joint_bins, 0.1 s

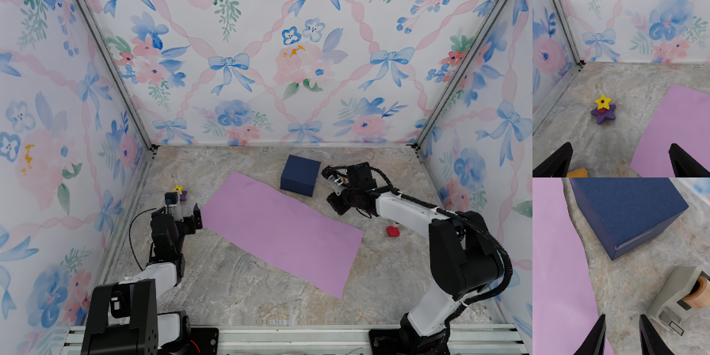R joints 18 101 63 -15 -6 -22, 422 -148 91, 55 28 -79, 62 -76 17, 31. L joints 7 72 15 40 1 2, 353 346 125, 95 10 -29, 10 -99 -3, 92. Camera -123 75 874, 63 0 -78, 1 -100 0

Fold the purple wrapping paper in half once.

129 134 134 122 126 123 83 128 127 128 127 128 129 255
